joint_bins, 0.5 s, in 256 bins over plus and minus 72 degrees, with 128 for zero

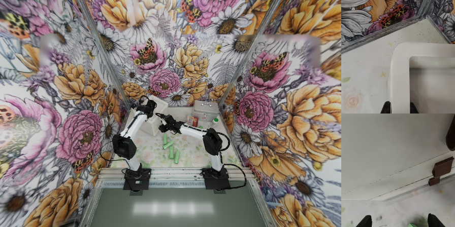R joints 49 116 90 -17 -4 16, 354 128 144, 42 59 -69, 64 -73 -24, 61. L joints -17 98 97 -69 -45 -71, 388 311 263, 44 60 -67, 86 -50 11, 17. Camera -128 55 901, 65 -1 -76, -1 -100 1

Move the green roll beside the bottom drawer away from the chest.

142 157 181 62 143 177 169 128 128 128 129 128 129 8
